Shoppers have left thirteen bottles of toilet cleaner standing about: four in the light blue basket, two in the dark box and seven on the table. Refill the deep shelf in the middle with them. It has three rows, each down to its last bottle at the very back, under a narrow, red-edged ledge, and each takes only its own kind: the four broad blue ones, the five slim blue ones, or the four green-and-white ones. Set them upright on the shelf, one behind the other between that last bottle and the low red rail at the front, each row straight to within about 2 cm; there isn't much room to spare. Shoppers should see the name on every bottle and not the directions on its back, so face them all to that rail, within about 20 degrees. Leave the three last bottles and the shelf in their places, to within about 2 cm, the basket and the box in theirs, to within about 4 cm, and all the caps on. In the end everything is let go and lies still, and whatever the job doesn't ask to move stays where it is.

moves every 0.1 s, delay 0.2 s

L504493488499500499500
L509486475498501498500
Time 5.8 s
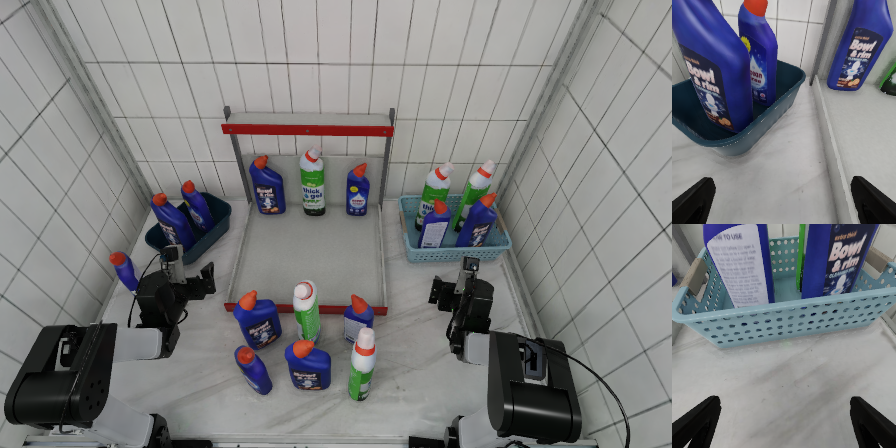C550 R578706377512545589599504485093 L412697384502530595600492501092

L510482470498501498500
L512480467497501497500
L512488465493500496500
L511496464491500496500
L511498462490500496500
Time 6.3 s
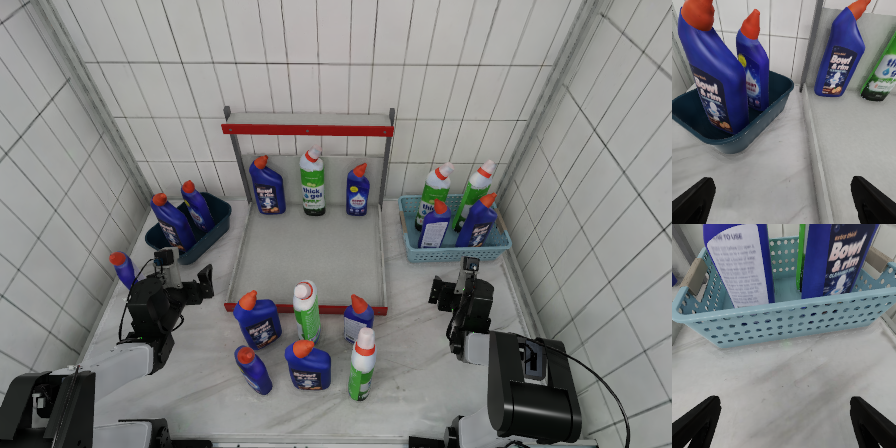C550 R578706377512545589599504485093 L416686375505527596600491497092

L511502460488499496500
L510505463488499497500
L510504463488498497500
L509502463488498497500
L509497465490498497500
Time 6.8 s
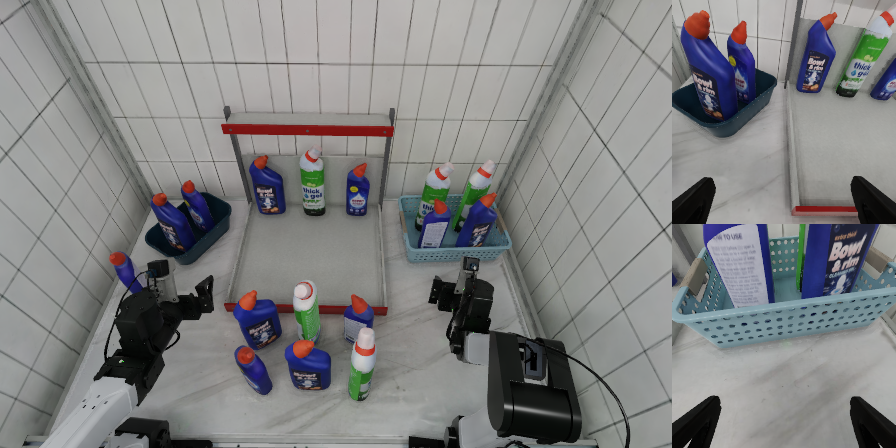C550 R578706377512545589599504485093 L422680361509531595599486495092

L509489465492497497500
L510488464492496498500
L510489463492496498500
L509490462492495498500
L506490462492493498500
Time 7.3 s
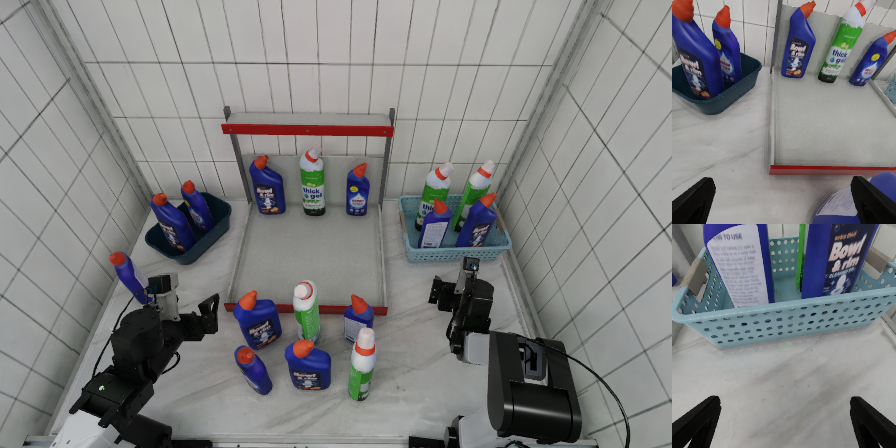C550 R578706377512545589599504485093 L431674346516537592598482490092

L499493472493492499500
L496493474495490499500
L496493474495488499500
L505490470496491499500
L503489473497489499500
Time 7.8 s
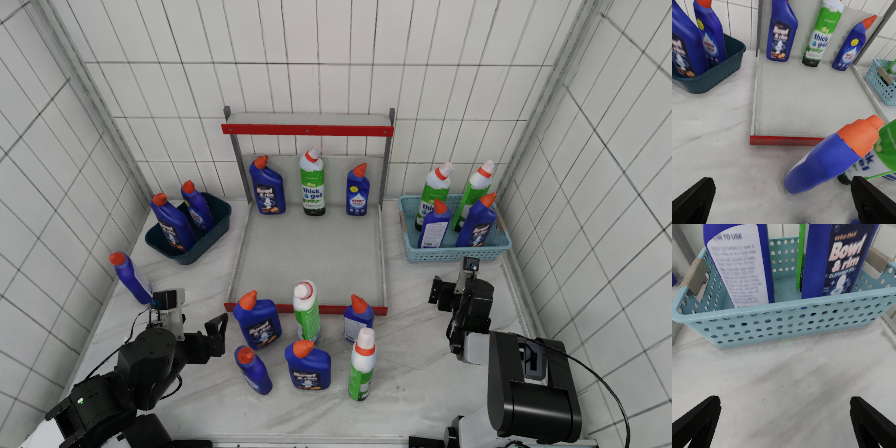C550 R578706377512545589599504485093 L439671333521544587597479488092

L497492478498487500500
L496493481499487500500
L498492481500487499500
L503491481501489498500
L509491480501491498500
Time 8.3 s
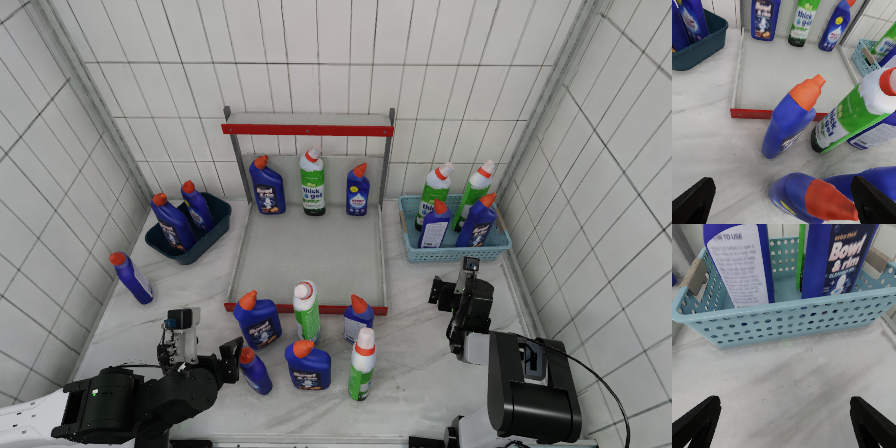C550 R578706377512545589599504485093 L448669321521551583597478489092

L512491480501492497500
L510490484501493497500
L515491487501494497500
L520493490501496498500
L527495489501498498500
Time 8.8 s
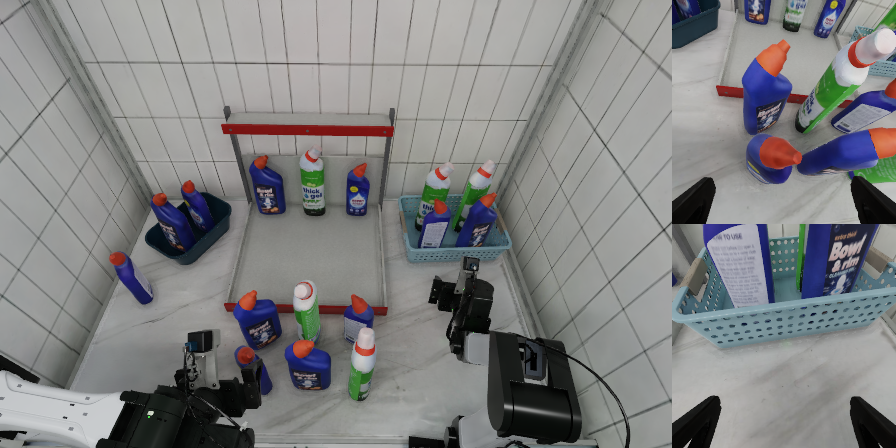C550 R578706377512545589599504485093 L459670311518555582597476494092

L530499492500501499500
L530501496499502499500
L527501499
L525500499499503500500
L515499501
